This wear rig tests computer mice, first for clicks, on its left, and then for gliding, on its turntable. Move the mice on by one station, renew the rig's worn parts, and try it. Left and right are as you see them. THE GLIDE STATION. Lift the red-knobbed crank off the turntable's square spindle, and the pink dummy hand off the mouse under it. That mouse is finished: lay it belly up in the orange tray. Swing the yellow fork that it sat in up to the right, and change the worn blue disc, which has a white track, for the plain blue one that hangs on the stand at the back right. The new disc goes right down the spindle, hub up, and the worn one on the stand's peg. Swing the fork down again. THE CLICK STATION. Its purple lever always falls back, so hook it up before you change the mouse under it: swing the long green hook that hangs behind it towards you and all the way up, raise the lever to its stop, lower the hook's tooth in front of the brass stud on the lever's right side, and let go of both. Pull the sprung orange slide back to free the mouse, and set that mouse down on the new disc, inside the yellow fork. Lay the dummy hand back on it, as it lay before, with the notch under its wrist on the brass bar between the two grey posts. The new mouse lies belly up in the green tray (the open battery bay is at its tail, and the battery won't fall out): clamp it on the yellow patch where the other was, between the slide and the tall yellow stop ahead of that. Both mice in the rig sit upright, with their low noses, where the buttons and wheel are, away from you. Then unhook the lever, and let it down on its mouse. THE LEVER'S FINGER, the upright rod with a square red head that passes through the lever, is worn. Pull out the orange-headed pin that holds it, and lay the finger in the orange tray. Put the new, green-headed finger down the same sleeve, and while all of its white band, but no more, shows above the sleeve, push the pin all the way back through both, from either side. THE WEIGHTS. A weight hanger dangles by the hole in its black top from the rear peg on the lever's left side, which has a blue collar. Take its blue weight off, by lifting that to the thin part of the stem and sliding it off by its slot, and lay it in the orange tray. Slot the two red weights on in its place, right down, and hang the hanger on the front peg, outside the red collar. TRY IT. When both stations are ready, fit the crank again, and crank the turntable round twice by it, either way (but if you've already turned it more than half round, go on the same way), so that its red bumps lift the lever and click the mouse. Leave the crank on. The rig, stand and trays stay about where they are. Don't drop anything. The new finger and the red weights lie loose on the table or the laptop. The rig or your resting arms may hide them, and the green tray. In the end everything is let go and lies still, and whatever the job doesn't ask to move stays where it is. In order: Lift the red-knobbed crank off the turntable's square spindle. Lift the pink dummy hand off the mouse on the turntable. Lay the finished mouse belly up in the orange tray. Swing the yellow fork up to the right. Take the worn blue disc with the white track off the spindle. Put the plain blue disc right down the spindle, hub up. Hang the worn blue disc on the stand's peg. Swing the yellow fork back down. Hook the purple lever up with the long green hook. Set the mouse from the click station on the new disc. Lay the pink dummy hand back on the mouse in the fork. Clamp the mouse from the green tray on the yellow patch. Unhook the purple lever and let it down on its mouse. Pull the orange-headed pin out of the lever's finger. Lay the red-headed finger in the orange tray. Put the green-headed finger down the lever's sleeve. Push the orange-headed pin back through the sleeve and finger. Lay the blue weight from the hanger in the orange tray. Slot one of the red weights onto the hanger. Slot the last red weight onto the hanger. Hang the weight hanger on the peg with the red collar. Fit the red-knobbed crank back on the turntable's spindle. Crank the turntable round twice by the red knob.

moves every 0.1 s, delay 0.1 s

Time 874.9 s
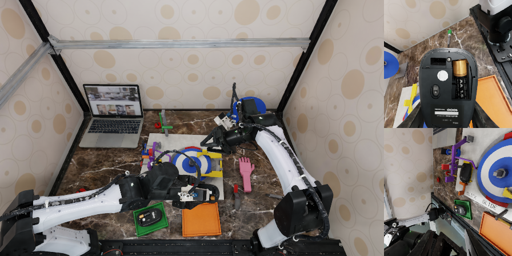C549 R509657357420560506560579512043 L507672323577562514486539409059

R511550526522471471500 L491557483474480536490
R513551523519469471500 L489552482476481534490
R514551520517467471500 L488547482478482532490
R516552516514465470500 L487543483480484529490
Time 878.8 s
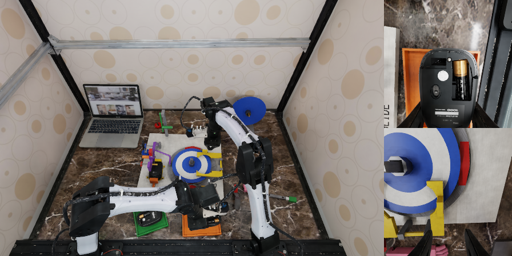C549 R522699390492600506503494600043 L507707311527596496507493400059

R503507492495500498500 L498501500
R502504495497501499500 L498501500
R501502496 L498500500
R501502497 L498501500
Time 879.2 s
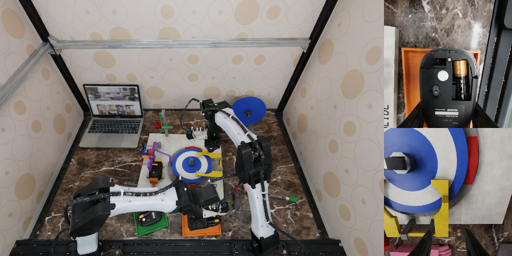C549 R522700388494600503503497600043 L507707311526596495507493400059

R501502497 L498500500
R497508497 L497505500500501502490
R493513497 L496510499501502502490
R489518497 L495514499502503503490
R487520500 L495517499502504503490
R486520502 L496517500503505503490
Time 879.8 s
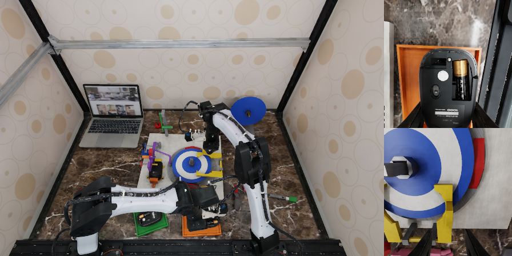C549 R520703387494600501503499600043 L506710311524597495507493400059

R487519504501501500500 L497516501504505503490
R491513504 L498511502504504502490
R495508503 L500506502504503501490
R499504503 L500502504503502500514
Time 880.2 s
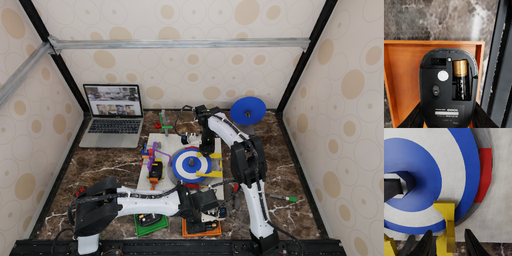C549 R517708387495600501502500600043 L505714310522597494504493400059

R500502502 L500501504503502500513
R500502502 L499502503503502501512
R500502501 L497502503503502501500
R501502501 L497502503503502501500
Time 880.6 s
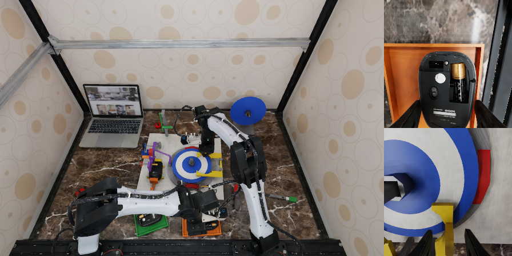C549 R516709387495600501502499600043 L506714310523597495504494400071

R501502501 L497502503502502501500
L496487503502502502500
L496472503502502502500
L489459507503500500519
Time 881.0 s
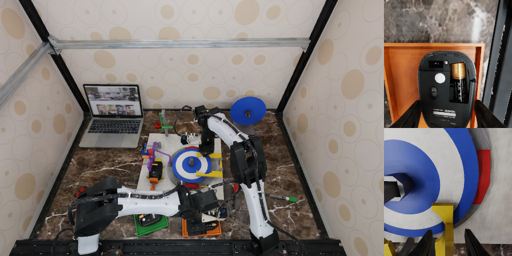C549 R516709387495600501502499600043 L506714310522597495503494400071

L484450511504497496519
L460450522506491491511
L439454535508484488500
L423463543509479487500
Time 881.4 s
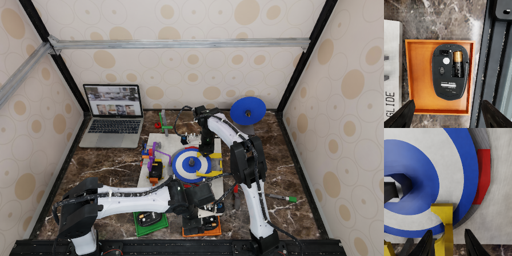C549 R516709387495600501503499600043 L500702312528596497507495400090

L425465546510477484500
L431465545510478482500
L432465545510478482500
L433466543511480482500
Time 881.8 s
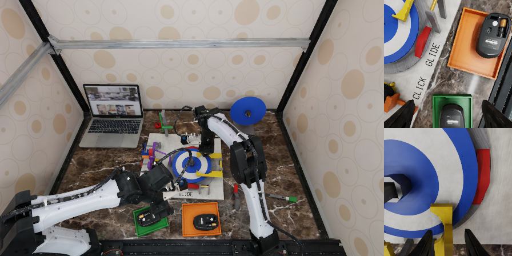C549 R516709387495600502503499600043 L473692325540591514534500406090

L433467539510482483500
L433468536510484483500
L433469534510486484500
L434472530509488484500
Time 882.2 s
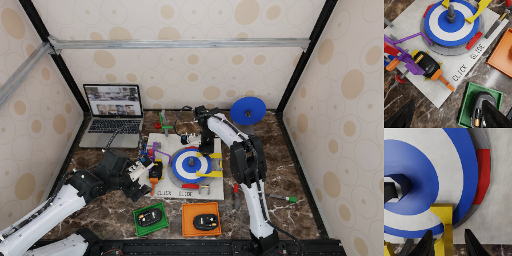C549 R516709387495600501503499600043 L448682340548579537561500420090

L437473527508490485500
L465480514506498489500
L492484503505505493500
L511486497505510496500
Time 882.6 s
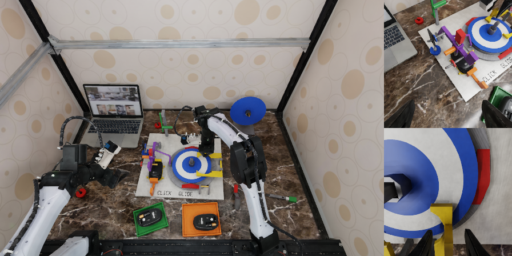C549 R516709387495600501503499600043 L427678349548571551576495435090

L509487498505508498500
L505488499505506499500
L504489499504504500500
L503489500504503500500
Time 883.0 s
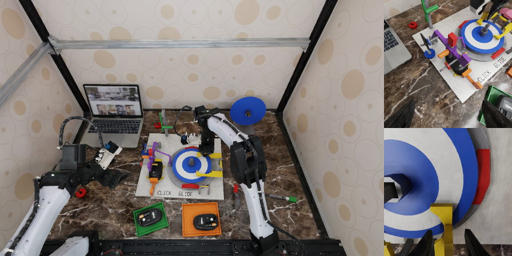C549 R516709387495600501503499600043 L428677348553569549572494431090

L503489500504503500500
L502489500504503500500
L502489500504503500500
L502489500504503500500
L502489501504503500500
L502489501504503500500
L502490500504502500500
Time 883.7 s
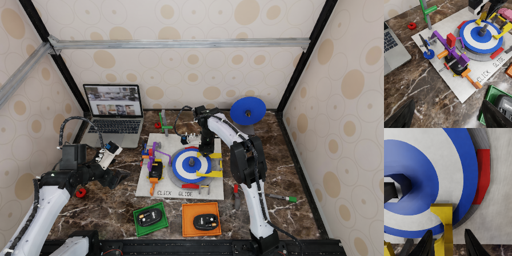C549 R516709387495600501503499600043 L429677348554569549571494430090

L502492500503502500500
L501493500
L501493500
L501493500
L501493500
L501493500
L501493500
L501493500
L501493500
L501493500
L502493500
L501493500
L501494500
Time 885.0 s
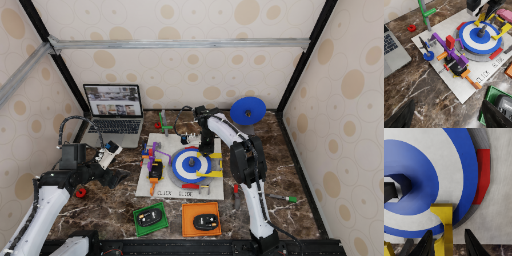C549 R516709387495600501503499600043 L429676348554568549571495429090

L501494500
R500499500500500500495 L501494500
R500500500500500500495 L501494500
R500500500500500500495 L500494500
R500500500500500500495 L500494500
R500500500500500500495 L500494500
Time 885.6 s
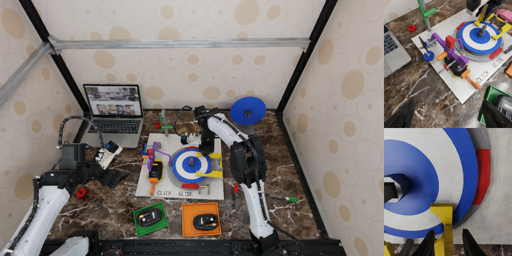C549 R516709387495600501503499600036 L429676348554568549571495429090

R500499500500500500495 L501494500
R500500500500500500495 L501494500
R500500500500500500495 L501495500
R499500500500500500495 L500495500
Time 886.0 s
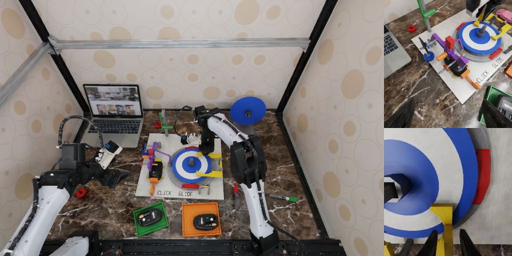C549 R516709387495600501503499600029 L429676348554568549570495429090

R500500500500500500495 L500495500
R500500500500500500495 L500495500
R500500500500500500495 L501496500
R500500500500500500495 L501496500
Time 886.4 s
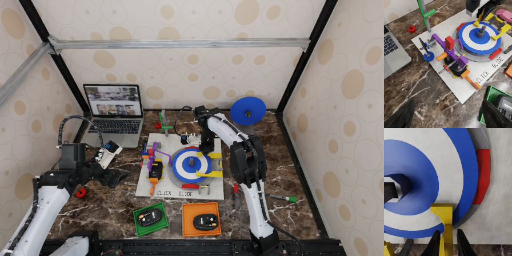C549 R516709387495600501503499600022 L429675348554568549570495429090

R500500500500500500495 L500496500
R500500500500500500495 L500497500
R500500500500500500495 L500497500
R500499500500500500495 L500497500
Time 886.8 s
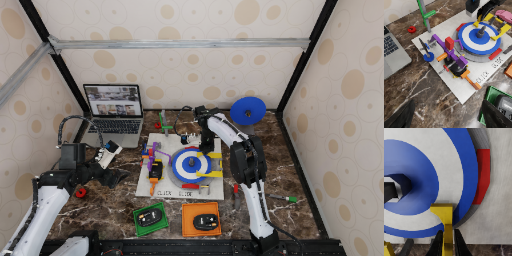C549 R516709387495600501503499600015 L429675348554568549570495429090

R500500500500500500495 L500497500
R500500500500500500495 L500497500
R500499500500500500495 L500498500
R500500500500500500495 L500498500
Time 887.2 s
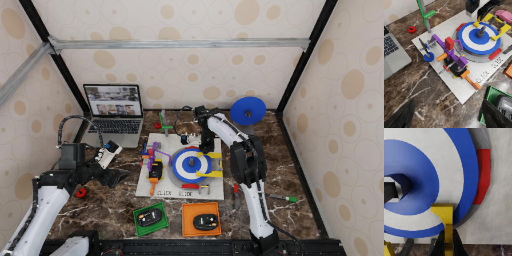C549 R516709387495600501503499600010 L429675348555568549570495429090

R500500500500500500495 L500498500
R502491500501500504508 L500498500
R505482500502500509500 L500498500
R505474500503500513500 L500498500
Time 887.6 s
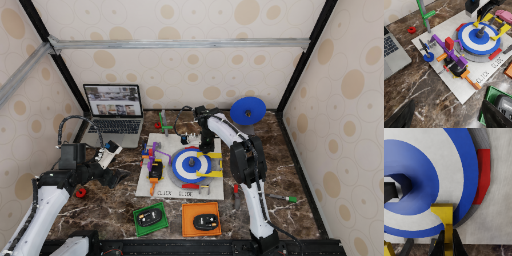C549 R516709387494600501503499600010 L429675348555568549570495429090

R507465499503500516500
R514459499504499519500
R520455498504499522500
R527455497505499524500
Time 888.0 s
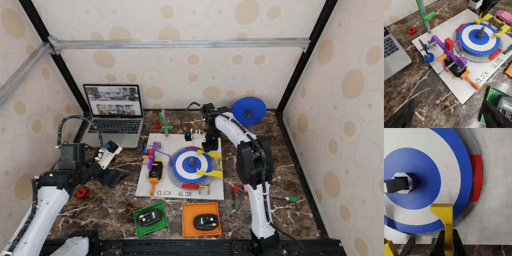C549 R517705387478597502504499600010 L429675348555567550570496429090

R532459497505499524500
R535468497505498524500
R535475497505498523500
R536489496502498523500
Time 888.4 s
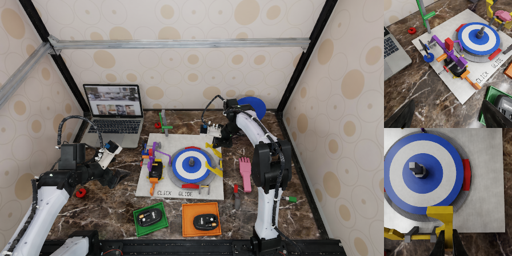C549 R526696387453588504505498600010 L429675348555567550570496429090

R537499494500498522500
R527502495499499515500
R525507495500499514500
R521509496500498514500
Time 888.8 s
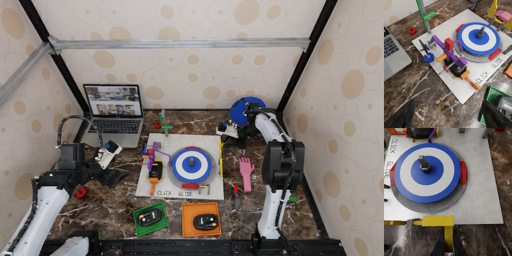C549 R535694386435576505506498600010 L429675348555567550570496429090

R522510496500499514500
R522512496499499512500
R519513496500499509500
R516513496499499507500
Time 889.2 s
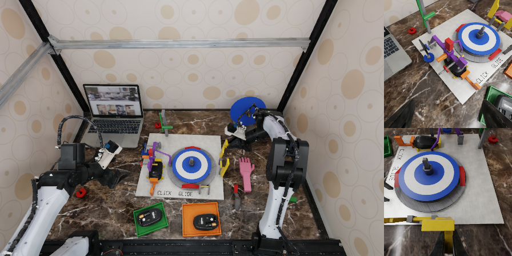C549 R539695386423564506506498600010 L429675348555567550570496429090

R515513496499500506500
R515514496499500504500
R515514496499500503500
R514514496499499502500
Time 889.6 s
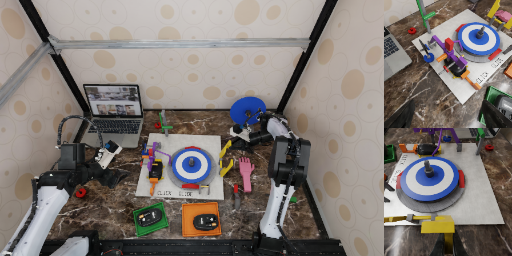C549 R541696386417556506507498600010 L429675348555567550570496429090

R512515497499499499500
R511515498500498495500
R509514498500498494500
R509514498499498494500
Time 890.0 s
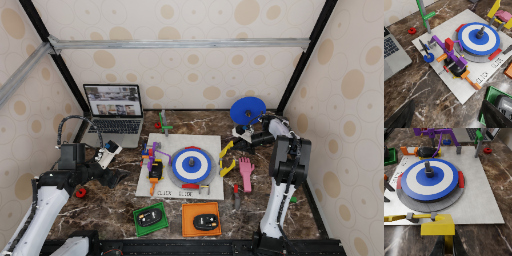C549 R542697386415553507507498600010 L429675348555567550570496429090

R509514498499498494500
R508513498499498494500
R508513498499498494500
R508513498499498494500
R508513498499498494500
R508513498499498494500
R507513498499498494500
R507512498499498494500
R506511498500498494500
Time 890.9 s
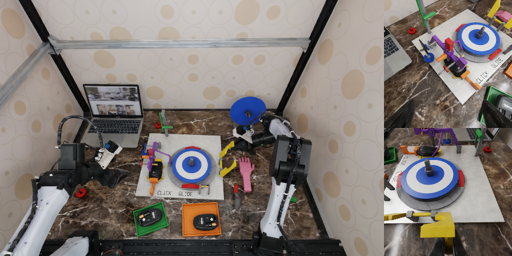C549 R543697386415553507507498600010 L429675348555567550570496429090

R505511498499498494500
R505511498499498495500
R505510498499498495500
R502505499500499498500
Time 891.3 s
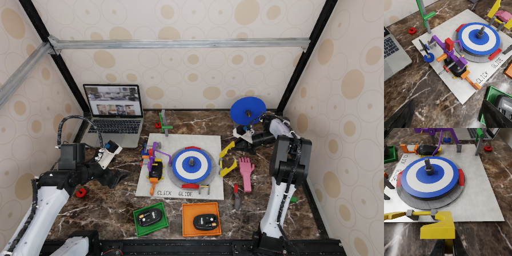C549 R543698386416554507506498600010 L429675348555567550570496429090

R498499500500500501500
R498499500500500501532
R498499500500500500532
R497497500500500502519
